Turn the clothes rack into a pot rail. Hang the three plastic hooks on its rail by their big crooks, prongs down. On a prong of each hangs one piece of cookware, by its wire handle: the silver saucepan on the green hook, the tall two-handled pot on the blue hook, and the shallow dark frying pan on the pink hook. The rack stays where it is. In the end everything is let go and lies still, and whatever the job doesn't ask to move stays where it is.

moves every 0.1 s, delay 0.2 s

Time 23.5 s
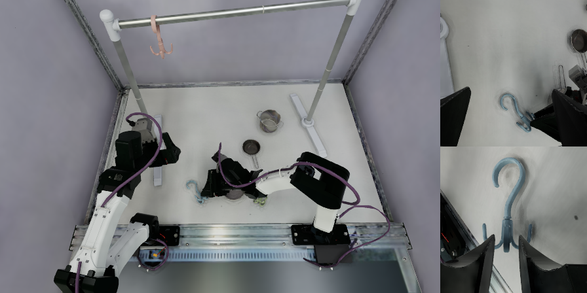C560 R475733328421558522561570536006 L447689351524557579594467495092

R500500500500500500494
R500500500500500500494
R503497499500500498494
R506493499500500496494
R508476505508499497494
R510458510515499498494
R520439517529499501494
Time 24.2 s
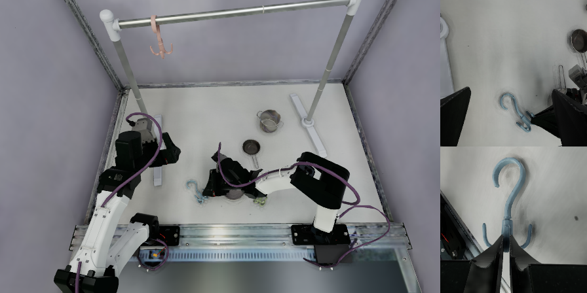C560 R475732329422559522563569536006 L447689351524557579594467495092

R527427523539499503494
R541427526548501500494
R555438526553504495494
R561445527555509491494
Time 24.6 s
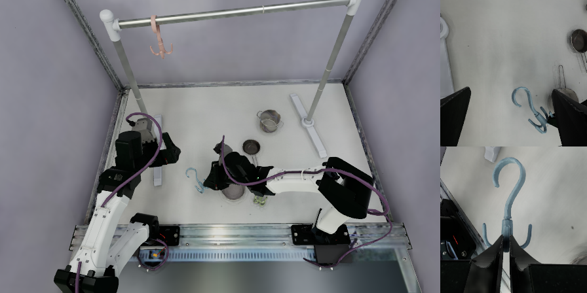C560 R479709335418543538558559557006 L447689351524557579594467495092

R562443529557512489494
R561436530557517488494
R562432530557520487494
R564430529555525486494
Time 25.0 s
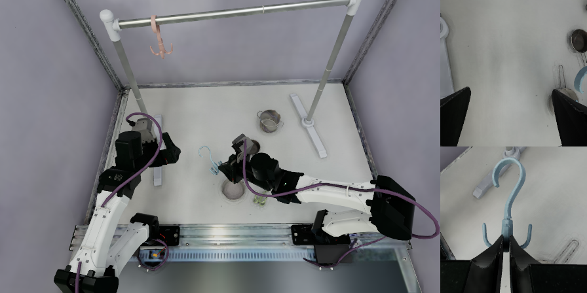C560 R496689342424519562565521573006 L447689351524557579594467495092

R566431528552529484494
R567432527548534483494
R567432524544537482494
R567434523539540481494
